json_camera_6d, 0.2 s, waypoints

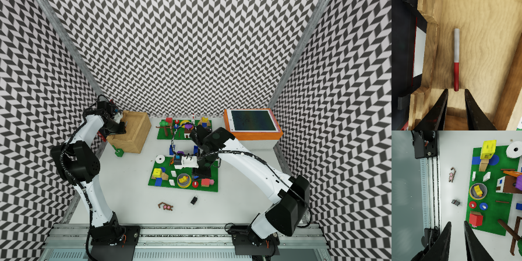R -7 194 603, -39 72 57, 0 -62 79, 21. L -448 10 871, -1 32 95, 100 -6 3, 28. Camera 795, -1 -64 -77
{"right": {"position": [-0.007, 0.194, 0.603], "rotation": [-0.921, -0.305, -0.242, -0.002, -0.618, 0.786], "gripper": 0.021}, "left": {"position": [-0.448, 0.010, 0.871], "rotation": [-0.064, -0.945, 0.320, 0.998, -0.057, 0.031], "gripper": 0.028}}

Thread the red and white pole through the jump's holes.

{"right": {"position": [-0.007, 0.195, 0.603], "rotation": [-0.921, -0.305, -0.242, -0.001, -0.619, 0.786], "gripper": 0.021}, "left": {"position": [-0.450, 0.006, 0.880], "rotation": [-0.060, -0.952, 0.299, 0.998, -0.052, 0.036], "gripper": 0.028}}
